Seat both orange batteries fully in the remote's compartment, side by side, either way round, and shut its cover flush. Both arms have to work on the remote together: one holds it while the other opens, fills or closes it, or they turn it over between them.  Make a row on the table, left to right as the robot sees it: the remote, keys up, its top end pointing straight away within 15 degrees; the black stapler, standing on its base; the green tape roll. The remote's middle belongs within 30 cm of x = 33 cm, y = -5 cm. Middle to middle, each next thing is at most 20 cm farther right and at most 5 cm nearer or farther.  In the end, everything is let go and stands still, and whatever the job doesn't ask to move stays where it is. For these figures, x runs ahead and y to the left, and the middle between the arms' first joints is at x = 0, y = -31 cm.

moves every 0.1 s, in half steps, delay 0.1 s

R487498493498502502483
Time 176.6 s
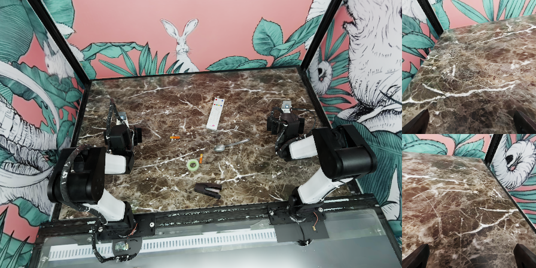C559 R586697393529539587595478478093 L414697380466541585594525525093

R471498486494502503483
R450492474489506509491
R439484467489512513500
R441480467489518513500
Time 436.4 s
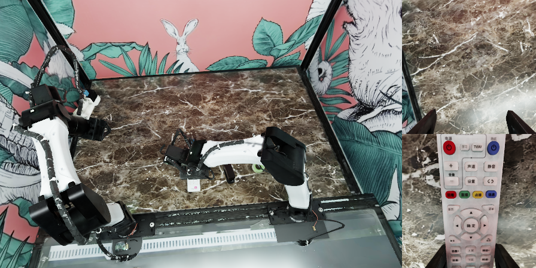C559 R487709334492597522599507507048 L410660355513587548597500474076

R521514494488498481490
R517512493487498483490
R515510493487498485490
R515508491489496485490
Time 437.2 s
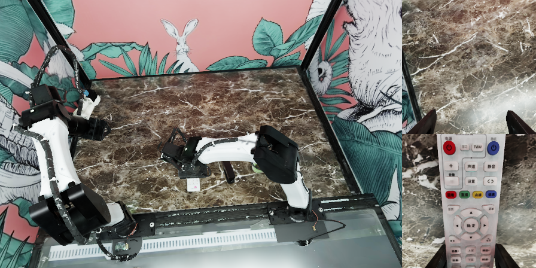C559 R487710334497599516600502506048 L410660355513587548597500474076

R513502493495496492490
R513502493495496492490
R511502493495498492490
R510502495497498494490
R510502495497498494490
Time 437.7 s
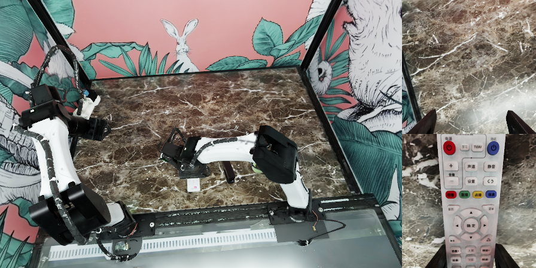C559 R487711334498599515600501507048 L410660355513587548597500474076

R510500495497498494490
R510500495
R508500495
R506502497
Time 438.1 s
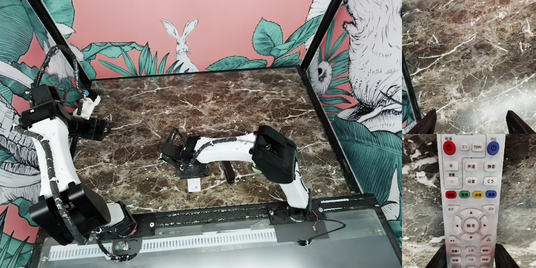C559 R488711334499599515600499509048 L410660355513587548597500474076

R504500496
hold
hold
R500500498500502502528
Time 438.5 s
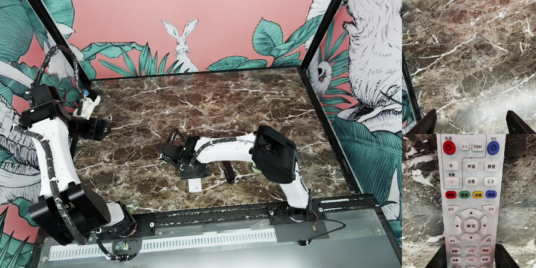C559 R488711334500599515600498509048 L410660355513587548597500474076

R500500500500502502528
R500500500500502502524
R493498507
R491496509506502504500
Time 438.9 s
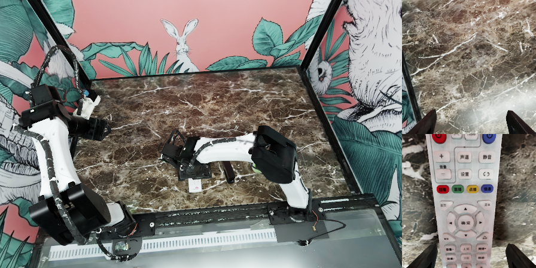C559 R490711332502599512600497509075 L410660355513587548597500474076

R491496509506502504500
R491494509506500504500
R493494507506500504500
R495472508
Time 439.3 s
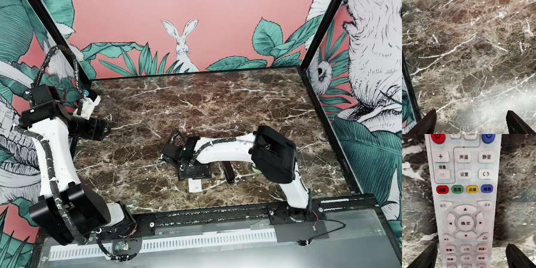C559 R489711333502599512600497508075 L410660355513587548597500474076

R498452506
R499410508
R499372508504498504500
R525360518507496507500
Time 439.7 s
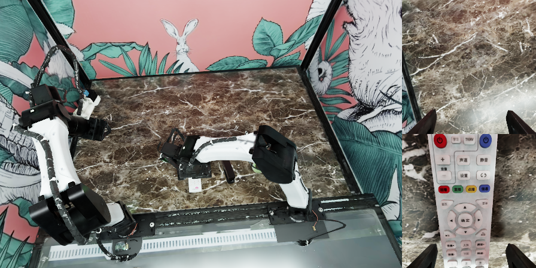C559 R489708333503599512600496508075 L410660355513587548597500474076

R558366523510494505500
R588400529510492501500
R598434530510488499500
R600458528510486495500
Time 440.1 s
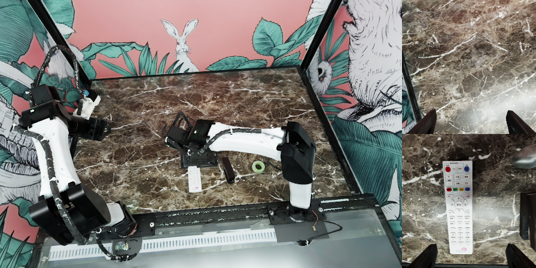C559 R496690337497599516600501507075 L410660355513587548597500474076

R565472519508486497500
R556466521510484501500
R560464525512484503500
R578460529512484503500
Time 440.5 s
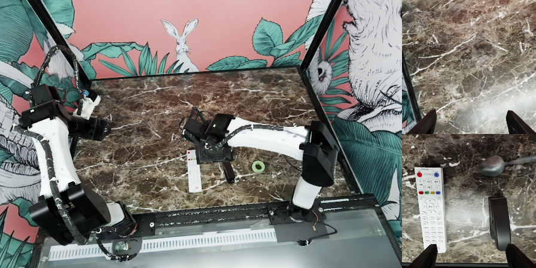C559 R508687340500598518599498511075 L410660355513587548597500474076

R554462527512488505500
R550462526514486505500
R556468527512484503500
R572466528512482503500
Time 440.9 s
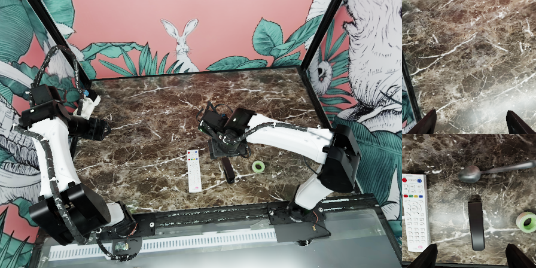C559 R519683343498598522599499514075 L410660355513587548597500474076

R552466526512486505500
R550464522512484505500
R554468523512482503500
R572468528512482503500
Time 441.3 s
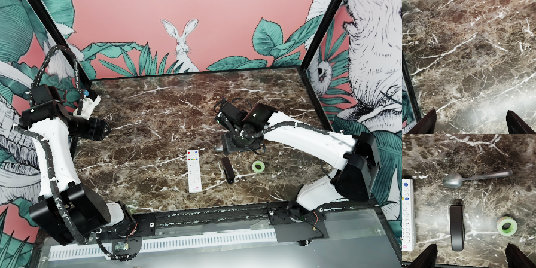C559 R529680347496597525599499517075 L410660355513587548597500474076

R550470520510484505500
R545470518510480505500
R549472518510478505500
R564470521510480505500
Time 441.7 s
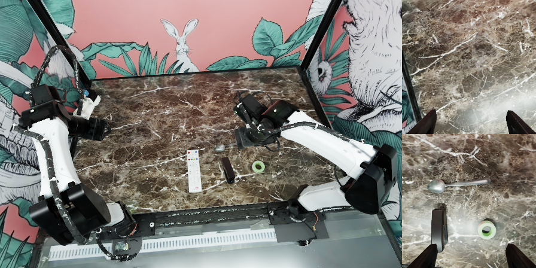C559 R540676352496595529598498520075 L410660355513587548597500474076

R545472518509482507500
R539470515509478507500
R545474518508476505500
R562470523510478505500
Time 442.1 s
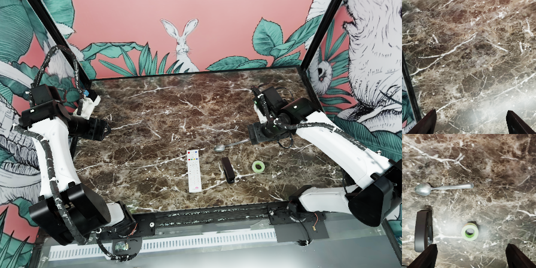C559 R551673355494594533597499522075 L410660355513587548597500474076

R541472515510480505500
R537472513509476507500
R541470515509474507500
R558466523511476507500
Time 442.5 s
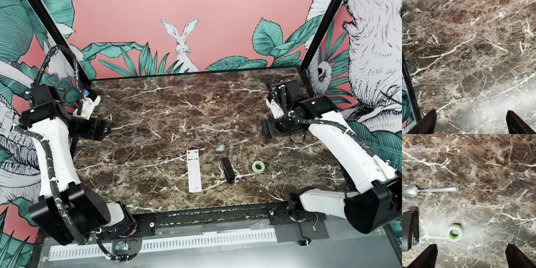C559 R562671359492594535597499525075 L410660355513587548597500474076

R537464517514476505500
R523460518515474507500
R516454519517474507500
R524452522517478507500
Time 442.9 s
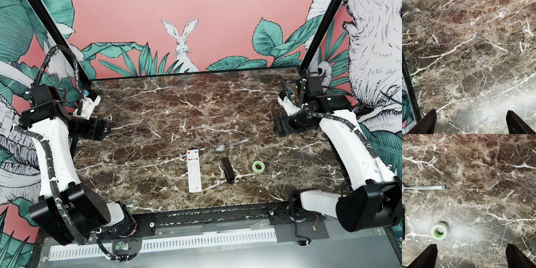C559 R572670361490593535596499528075 L410660355513587548597500474076

R520456522516480505500
R510462519514480505500
R505470516511482507500
R503472516511484507500
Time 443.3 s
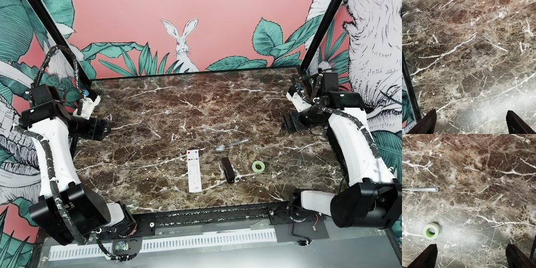C559 R578667363488592538595499531075 L410660355513587548597500474076

R501470516511486507500
R501468516512486505500
R501468516512486505500
R503470516512488505500
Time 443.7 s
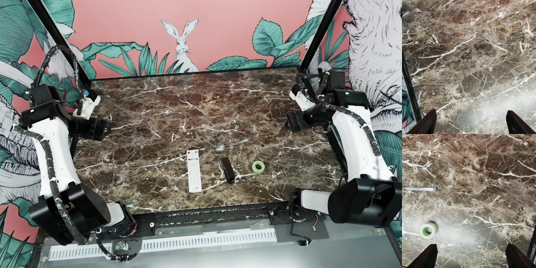C559 R580666364487592538594500534075 L410660355513587548597500474076

R497472514510488505500
R493472513510490505500
R487474511510490505500
R487474511510492505500
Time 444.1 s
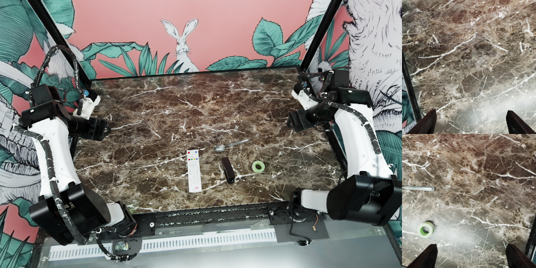C559 R582666365486591538594500535075 L410660355513587548597500474076

R489474509510492505500
R489474509510492505500
R489478509510494505500
R494488505506496504500
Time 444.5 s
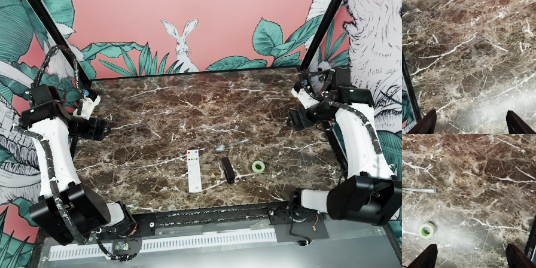C559 R581664365484590540593500537075 L410660355513587548597500474076

R496494502
R500494502
R500496502
R502496502
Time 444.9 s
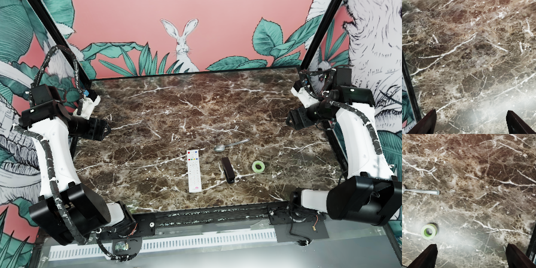C559 R580663366482590541592501538075 L410660355513587548597500474076

hold
hold
hold
hold
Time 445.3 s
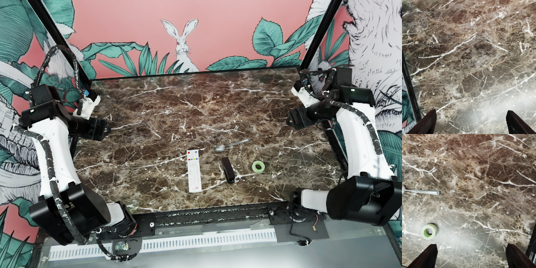C559 R580663366482589541592501538075 L410660355513587548597500474076

hold
hold
hold
hold
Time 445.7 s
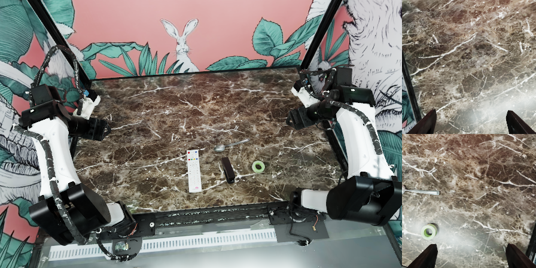C559 R580663366482589541592501538075 L410660355513587548597500474076

hold
hold
hold
hold
